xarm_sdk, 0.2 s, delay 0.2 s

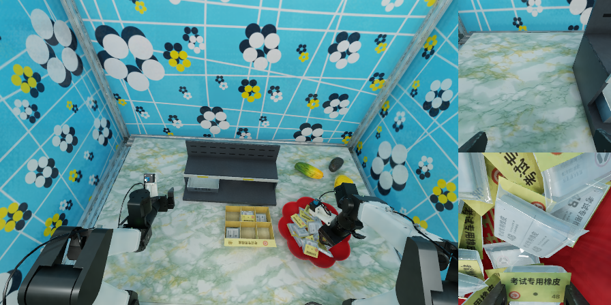R 253 -316 34, 3 5 -100, 54 -84 -2, 46. L 388 304 82, 92 2 -40, 3 -100 1, 93. Camera -51 45 797, 67 0 -74, 3 -100 3
right.set_servo_cartesian([253.3, -316.2, 33.7, -178.6, -2.6, 32.7])
right.set_gripper_position(423)
left.set_servo_cartesian([388.4, 303.9, 82.2, 178.4, -66.3, 2.9])
left.set_gripper_position(850)

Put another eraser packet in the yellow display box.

right.set_servo_cartesian([255.8, -300.1, 94.3, -179.8, -1.6, 43.7])
right.set_gripper_position(389)
left.set_servo_cartesian([388.6, 303.7, 82.4, 178.4, -66.4, 2.9])
